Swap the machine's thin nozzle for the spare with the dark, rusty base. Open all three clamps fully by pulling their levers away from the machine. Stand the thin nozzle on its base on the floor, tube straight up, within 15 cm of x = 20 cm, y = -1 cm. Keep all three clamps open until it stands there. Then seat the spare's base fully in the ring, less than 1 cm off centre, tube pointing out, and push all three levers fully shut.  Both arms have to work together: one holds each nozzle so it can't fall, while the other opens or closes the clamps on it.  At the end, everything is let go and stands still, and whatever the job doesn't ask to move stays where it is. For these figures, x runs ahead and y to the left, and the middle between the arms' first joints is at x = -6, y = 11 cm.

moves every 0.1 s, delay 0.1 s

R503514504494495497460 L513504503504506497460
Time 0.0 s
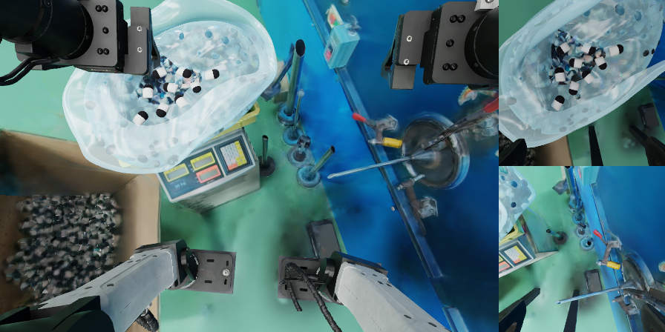C571 R551565304503588547600499494094 L455566313503589546600502492094

R505527508488491494460 L527507505509512494460
R507540513483488493460 L540511504512517492461
R507547515480486493481 L548506502516520490482
R505535511485488494490 L540497503515517491490
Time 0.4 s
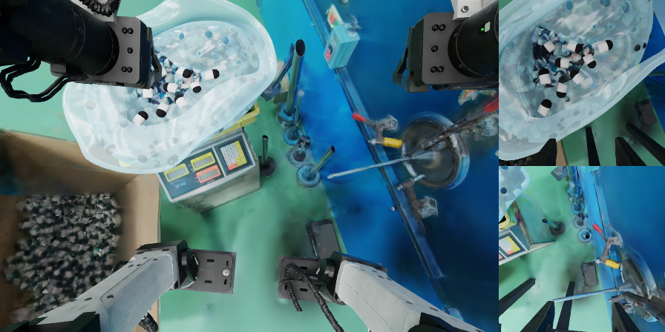C571 R552573306503593537600497501041 L461573313510588546599498483042

R505532510487488493500 L540498503514517490500
R505532510487488493500 L542502502514518490500
R505532510486488494500 L541505499512517490500
R507538512484488494500 L543503497512518489500
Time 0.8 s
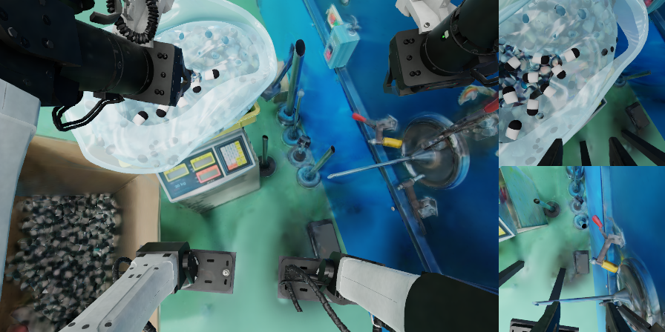C571 R554583311504597524599493512037 L471578312523583551595493469037

R507540512484487494500 L545500498514519488500
R506534510486488494500 L541500498512517489500
R506536510485487494500 L543501496512518488500
R507537511484486493500 L544499497513518487500
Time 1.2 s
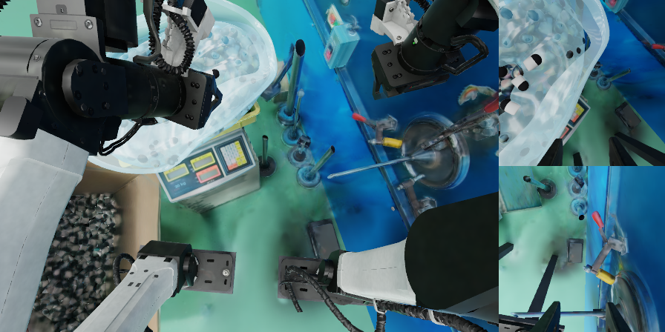C571 R556594315507599510597491524037 L482583309537578551588488454037

R507535510485487493500 L542499495512517488500
R508535513486487493500 L542497494512517487500
R509532515487486493500 L543496494512517486500
R509529515488487493500 L541496494511516486500
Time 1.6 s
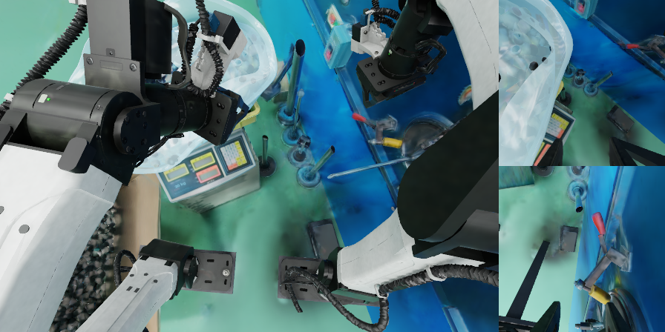C571 R558607320511599497593491536037 L493588307551571549579485440037

R509531516488486492500 L542496493510516486500
R509532516488485492500 L543494492510516485500
R509531517488485492500 L542493491510516485500
R508534517488486493500 L541493489510516485500
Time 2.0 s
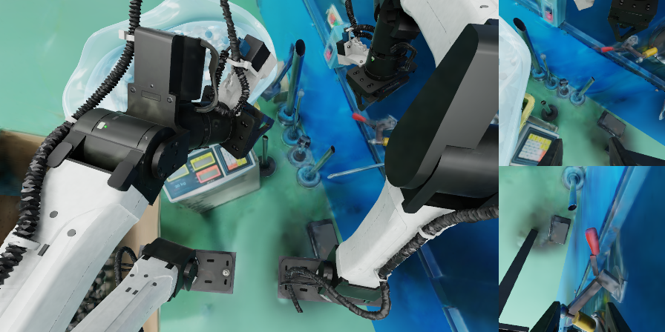C571 R560619325518598488587490548037 L504594304563564544568482429037

R506536516487488494500 L541492489510516484500
R504537515487489495500 L542492488510517484500
R503524508490492496500 L544493485509518484500
R502511501493494498500 L546494484509519483500
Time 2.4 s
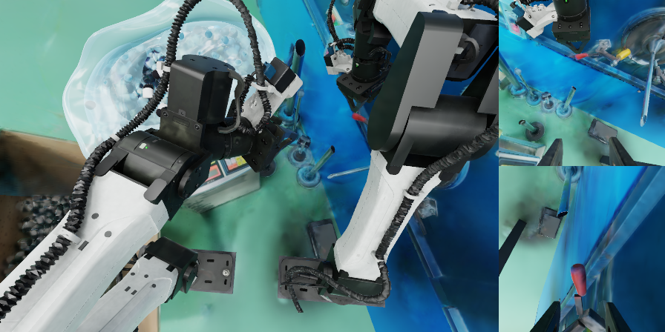C571 R562631332524595481582491557037 L515597300575556537555480419037

R502499496495496498500 L542495485508517485500
R501496496496497498500 L541497484507517485500
R501496496496497499500 L541496483508517485500
R501496496496498499500 L540498482507517485500
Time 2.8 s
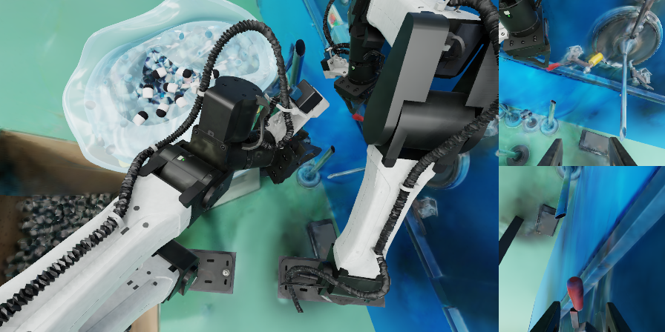C571 R562633332525595479580491559037 L526602295584547526540479411037

R500497495496498499500 L529493487506513487500
R499499493495499500500 L520494489504509491500
R498501491495499500500 L514495490502508494500
R498502493496499500500 L512503487499508496500
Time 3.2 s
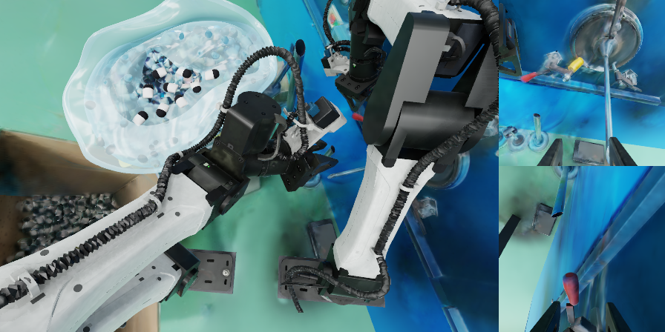C571 R563632333527594480579491561037 L534605292589541519530479407037

R499502495 L509508487497507498500
R500502497 L507507487497506498500
R500503498 L507503488498506498500
R500502498 L507501489498506498500
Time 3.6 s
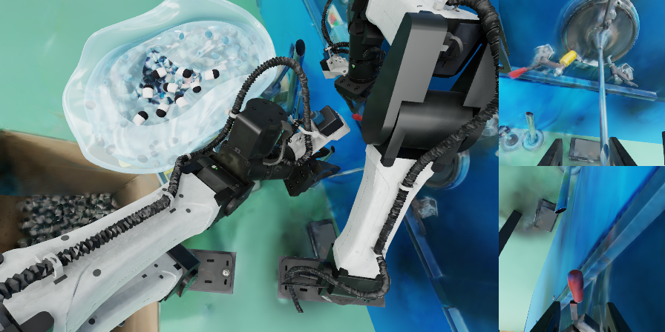C571 R562632332527594478578492562037 L535609289589543515527477407037

L507502490498505498500
L506503489498505498500
L506503489497505498500
L505501491498505498500
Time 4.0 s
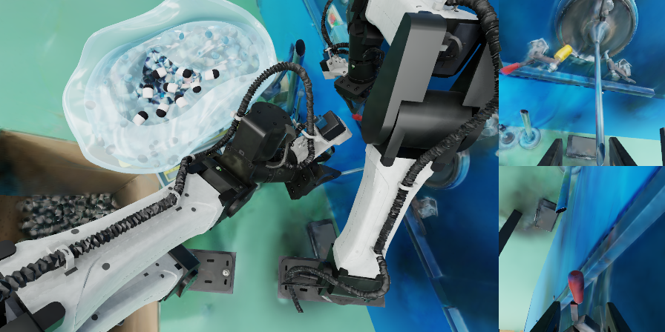C571 R562632332527594477578492562037 L536611288589544513526475406037

L505498493499504497500
L505496494499504497500
L505495494500504497500
L504495494499504497500
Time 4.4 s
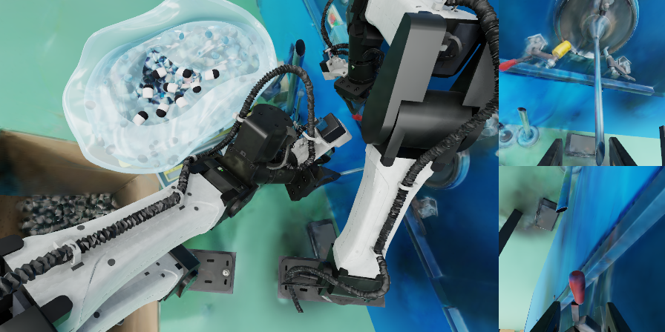C571 R562632331527593477578493562037 L536612288589545512525475407037

L504495494499504497500
L504495495500503497500
L503496496500503498500
L502497497
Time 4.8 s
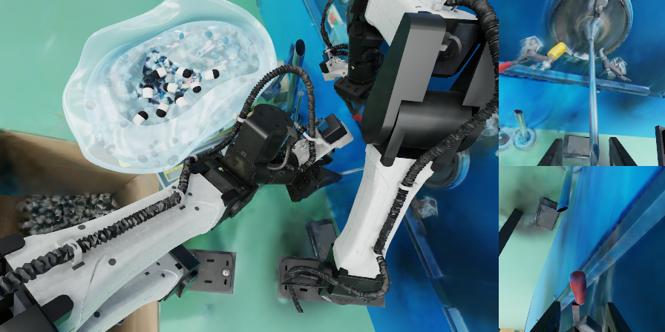C571 R562633331527593476578493562037 L537611286590543510523474406037

hold
hold
hold
hold
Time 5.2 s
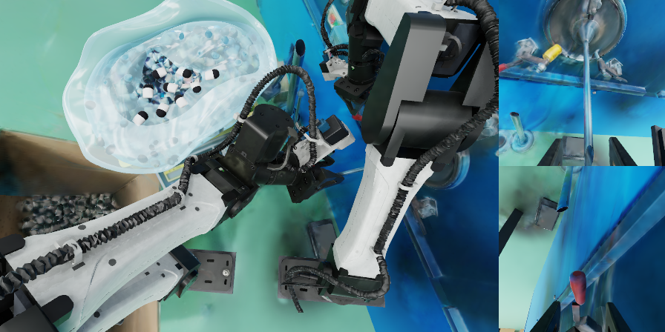C571 R562633331527593477578493562037 L537611286590543508521473406037

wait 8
R500505503502500500500 L514500506501497498500
R499511504 L528500511502495497500
R499510503503500500500 L527499512503495497500
R500511503 L527496515504495497500
R502513502 L527494515505495496500
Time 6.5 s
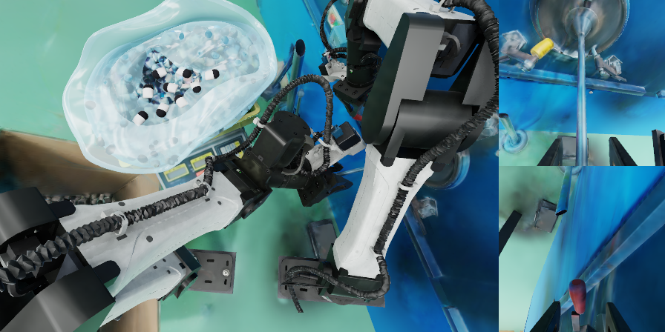C571 R562635331527594477578492562037 L543615284590544506520471406037

R503512500501500500500 L528499511504497498495
R504512496500500501500 L524504508502498499495
R503508497 L515499510503497498488
R501505499 L509495511503496498490
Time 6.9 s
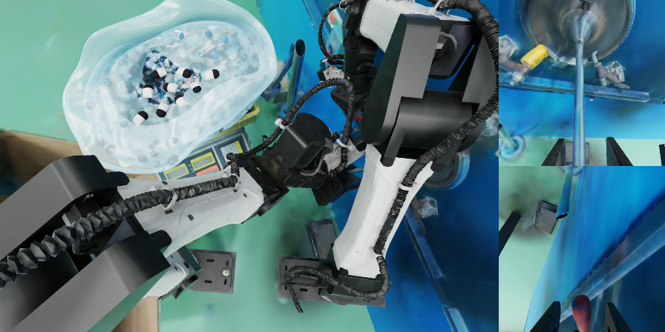C571 R562639330527593477578493562037 L550617285589545505519471406030

R502501502 L505492510504496497495
R502500502 L505492509503497498500
L505492508503497498500
L504493508503497498500
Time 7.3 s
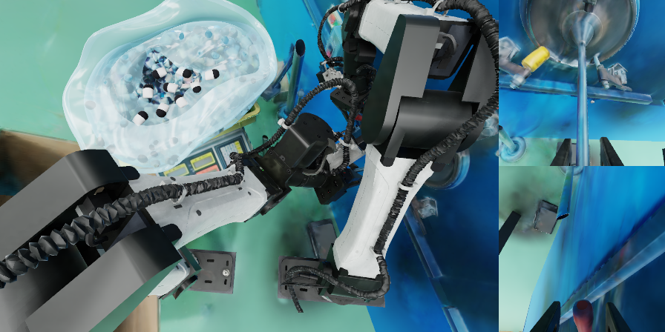C571 R562640330527594477578493562037 L551617285590544506520472406023

R502500500500501500490 L503495506503497498492
R501500500500501500490 L502497505502498499492
R501500500500501500494 L501499502501499500495
hold
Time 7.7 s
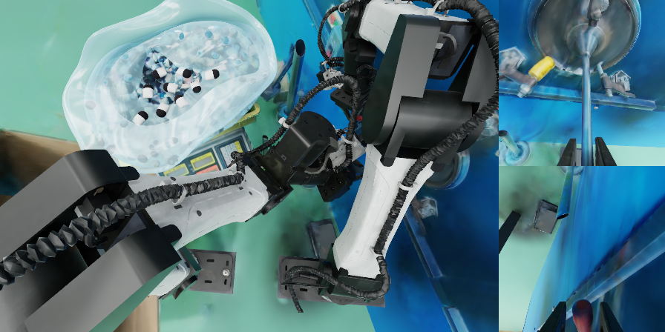C571 R562640330527594477578493562027 L552616287590542509522474406015

hold
hold
R500500501500500500491 L500501500499500500494
R500500501500500500491 L500501500499500500494
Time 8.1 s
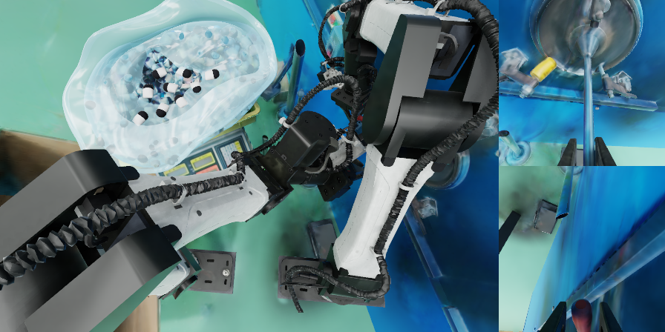C571 R562640330527594477578493562025 L552615287590543509522474406013

R500500501500500500495
hold
hold
hold
R500500501500500500482 L500501501500500500492
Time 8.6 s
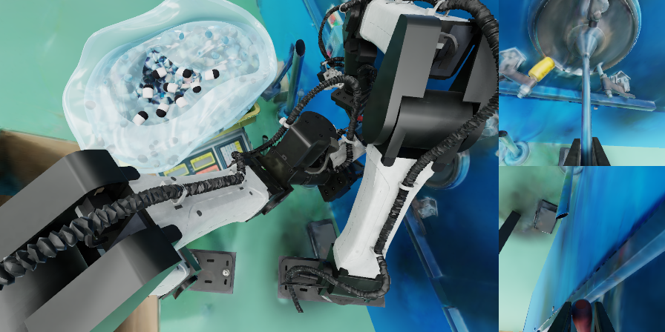C571 R562640330527594477578493562019 L552615287590542509522473406009

R500500501500500500482 L500501501500500500492
R501500502501500500485 L499501501500500500493
R501500502501501499485
R501500501501501499485
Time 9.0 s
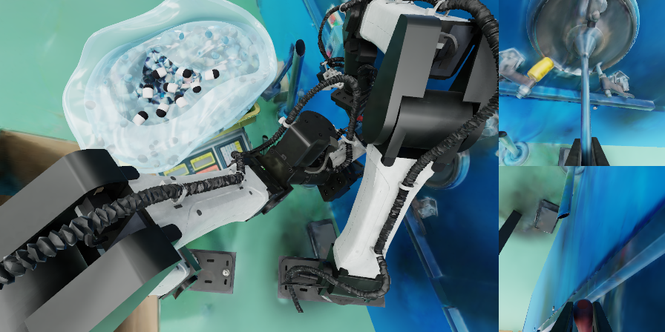C571 R562640329526594477578494563016 L552615287590542508521473406007

R497500500499495503490
R493500499498488507490
R489500498497483511490
R486500496496479514490
R484499493496475517490
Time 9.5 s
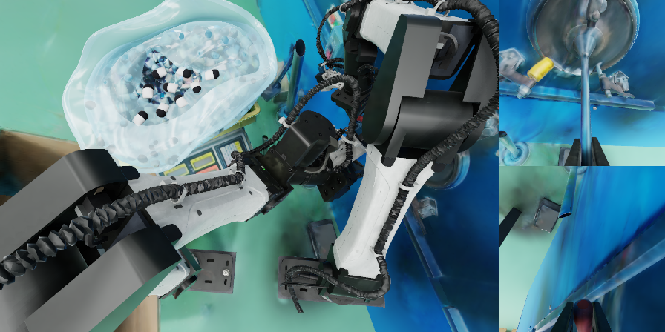C571 R562640329526594477574496567015 L552615287590542508521473406007

R482498492496472519490
R482497490496471520490
R482497489496470521490
R482496488497470521490
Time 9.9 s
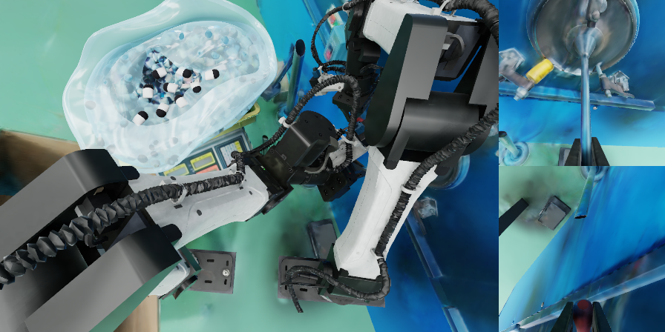C571 R559639328519595476561508579015 L552615287590542508521473406007

R482495487497469521490
R483495486497469521490
R483494485496469521490
R485494486497471520490
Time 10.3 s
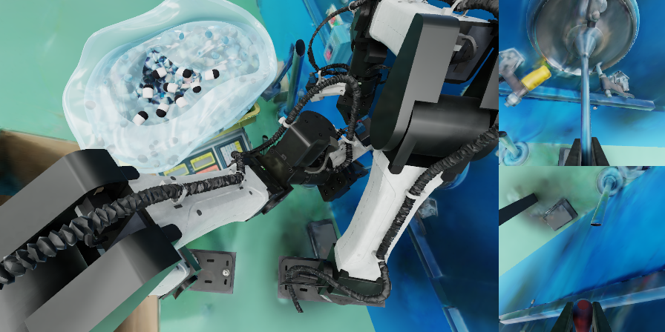C571 R557638325510597476542518589015 L552615287590542508521473406007

R487494486498474518490
R489495488499479514490
R490496490499484511490 L500501501
R493497493500491506516
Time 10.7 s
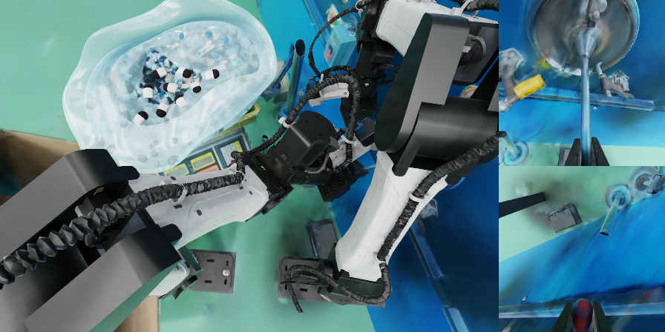C571 R556637324503597475526523594015 L552615287590542508521473406007

R496497495501497502516
R498498497502501500514
R500498498502506497500
R501484496500507496500
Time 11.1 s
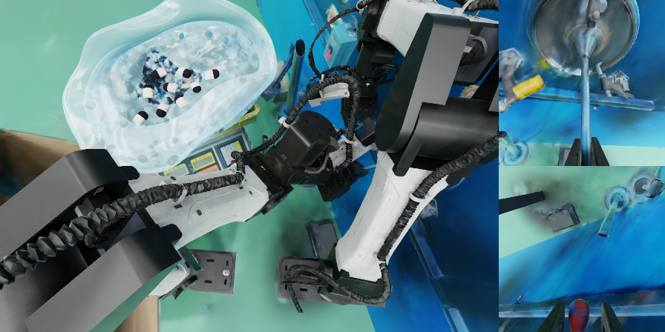C571 R556637324503597476524522595030 L552615287590542508521473406007

R500469494498507495500
R502459494501510491500
R503455492504513488500 L500501502
R504457477505517486500
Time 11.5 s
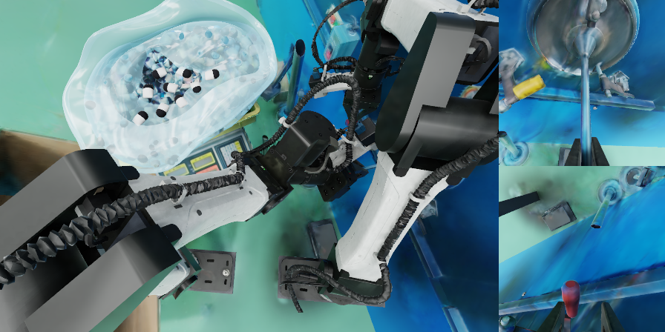C571 R558633327507597479533518593030 L552615287590542508521473406007

R506458467505520485500 L500501502
R506466460504521486500
R507475462503519487500
R507483466502516489500
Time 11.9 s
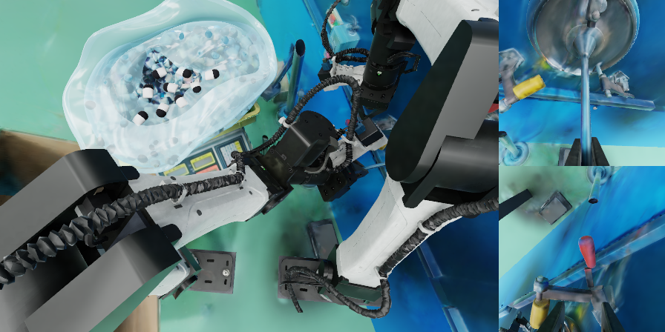C571 R561622320517597483552506585030 L552615287590542508521473406007

R504489471501512491500
R502492475501509493500
R501494478501507495500
R500495481502505496500
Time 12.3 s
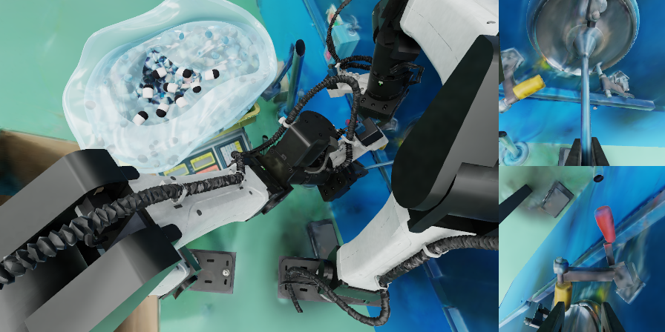C571 R562619313522595481562501579030 L552615287590542508521473406007

R500495484502504497500
R500495485502503497500
R500495485502503497500
R500496485502503497500
